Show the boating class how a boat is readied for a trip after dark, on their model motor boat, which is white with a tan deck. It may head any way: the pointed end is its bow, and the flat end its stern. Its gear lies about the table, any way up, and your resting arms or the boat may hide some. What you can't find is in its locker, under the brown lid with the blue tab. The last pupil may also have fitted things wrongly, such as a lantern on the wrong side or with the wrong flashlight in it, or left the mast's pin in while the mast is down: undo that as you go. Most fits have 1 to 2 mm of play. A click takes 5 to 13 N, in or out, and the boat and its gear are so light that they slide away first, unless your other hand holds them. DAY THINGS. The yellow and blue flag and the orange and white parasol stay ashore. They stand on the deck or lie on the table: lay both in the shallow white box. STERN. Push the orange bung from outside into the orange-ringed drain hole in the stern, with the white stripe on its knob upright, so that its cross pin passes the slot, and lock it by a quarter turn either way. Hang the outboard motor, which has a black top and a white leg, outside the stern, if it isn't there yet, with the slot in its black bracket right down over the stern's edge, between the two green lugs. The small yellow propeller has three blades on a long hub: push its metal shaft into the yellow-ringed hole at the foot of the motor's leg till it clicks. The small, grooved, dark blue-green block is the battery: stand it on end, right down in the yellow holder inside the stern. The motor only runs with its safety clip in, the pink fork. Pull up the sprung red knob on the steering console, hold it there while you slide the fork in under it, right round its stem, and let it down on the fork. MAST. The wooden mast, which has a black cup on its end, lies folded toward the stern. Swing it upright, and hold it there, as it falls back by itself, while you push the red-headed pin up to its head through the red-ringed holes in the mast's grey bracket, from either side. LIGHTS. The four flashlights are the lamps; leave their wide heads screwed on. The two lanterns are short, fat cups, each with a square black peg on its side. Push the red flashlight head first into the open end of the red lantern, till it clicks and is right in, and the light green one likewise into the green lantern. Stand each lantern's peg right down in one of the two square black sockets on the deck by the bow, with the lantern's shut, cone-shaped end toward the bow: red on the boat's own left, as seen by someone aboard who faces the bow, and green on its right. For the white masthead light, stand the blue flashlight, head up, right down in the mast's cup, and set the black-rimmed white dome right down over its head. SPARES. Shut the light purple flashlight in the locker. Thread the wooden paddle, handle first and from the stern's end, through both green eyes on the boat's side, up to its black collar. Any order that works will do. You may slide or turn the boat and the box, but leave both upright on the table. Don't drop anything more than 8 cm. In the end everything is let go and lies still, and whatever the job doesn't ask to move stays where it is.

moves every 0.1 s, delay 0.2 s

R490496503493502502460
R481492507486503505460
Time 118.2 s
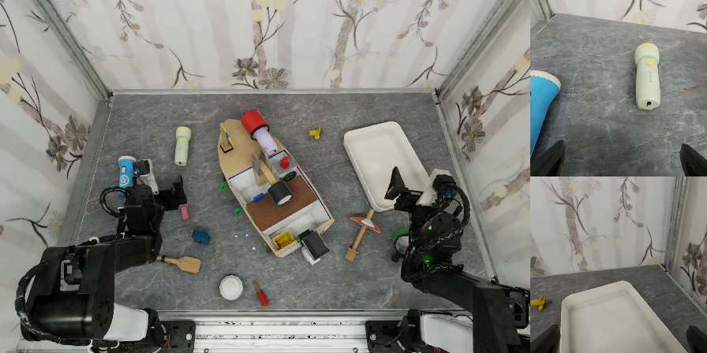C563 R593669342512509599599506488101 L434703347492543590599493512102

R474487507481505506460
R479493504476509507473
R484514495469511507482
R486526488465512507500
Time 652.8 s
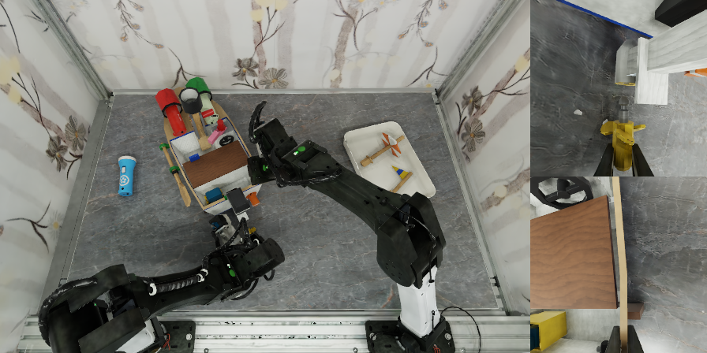C563 R491688350459586529589531534007 L500709308509574567575451544017

L502498507
L502499507500499500490
L501500508
L501500507500499500490
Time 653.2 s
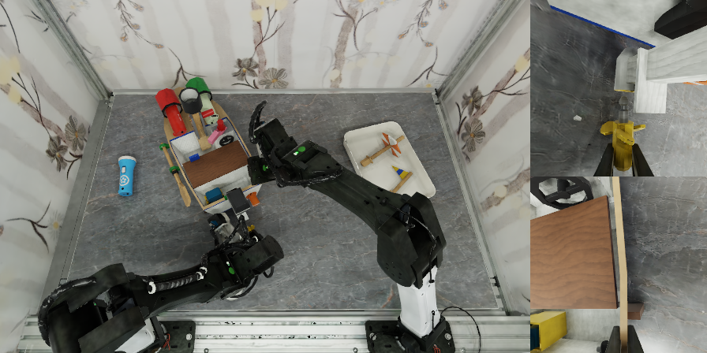C563 R491688350459586529589531534007 L499709310508574567574451545017

L502500506
L502501505
L502501505
L502501505
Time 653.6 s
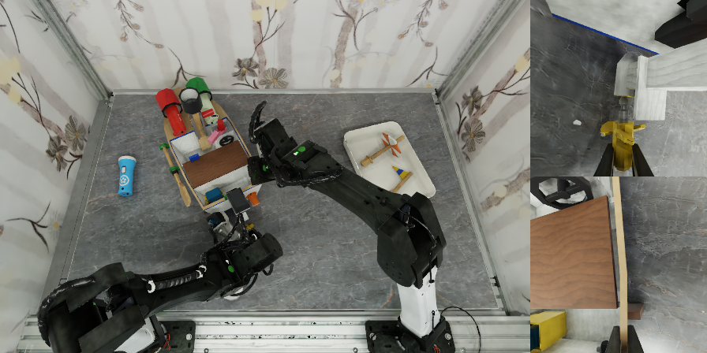C563 R491688350459586529589531534007 L499708310508574567574450546017

L502501505
L502500505
L501499503
hold
hold
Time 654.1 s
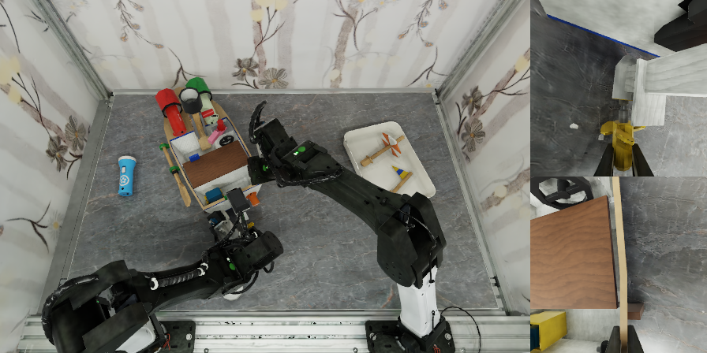C563 R491688350459586529589531534007 L499709312507574567573450547017

hold
L500500503
L498500506501501501490
L496500507501502501490
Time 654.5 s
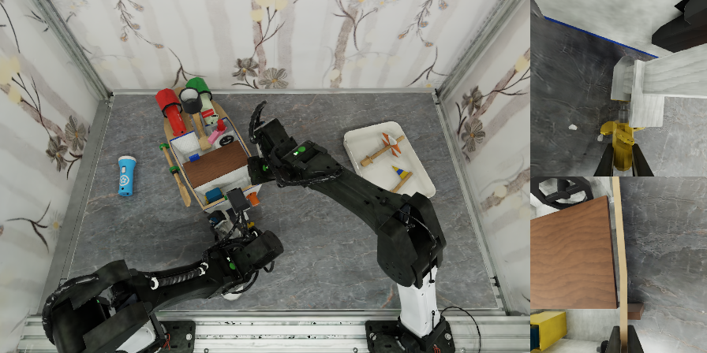C563 R491688350459586529589531534007 L499709312507574567574451546017

L495500508502503501490
L496501506502506501490
L494500507503506501490
L493500508503505500490
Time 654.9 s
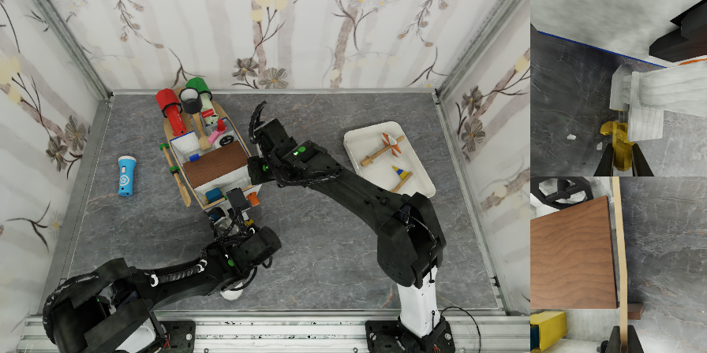C563 R491688350459586529589531534007 L498709313508574567576452544017

L493499510502502499490
L494499509
R501500498 L494499508
R501500498 L495499506
